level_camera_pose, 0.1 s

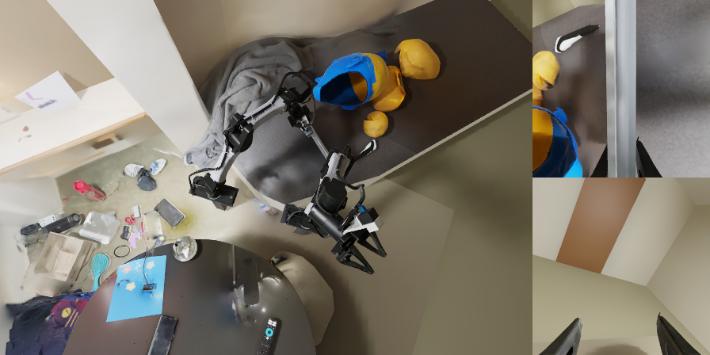R 263 692 39, 68 -17 -72, -70 -45 -56, 66. L 191 1123 670, 51 85 -9, -80 44 -40, 20. Camera 1223, 0 94 34, 100 0 0
R566673260568483428430455444066 L548781417551585491420544460020

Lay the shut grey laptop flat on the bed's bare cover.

R566673260568483428430455444067 L553784416557581486421551467000
